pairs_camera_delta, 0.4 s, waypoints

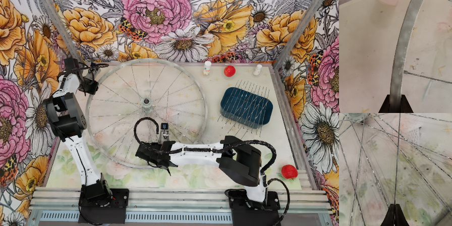R -24 137 920, 0 -18 98, 100 3 0, 3. L -386 -129 1074, 14 4 99, 93 34 -14, 13. Camera 928, -1 -51 -86

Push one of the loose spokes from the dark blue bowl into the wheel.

R: position x=-4 y=-17 z=+34 rotation rx=-0.8 ry=-0.1 rz=-1.9 grip=-3 | L: rotation rx=+0.0 ry=-0.1 rz=+0.1 grip=-5
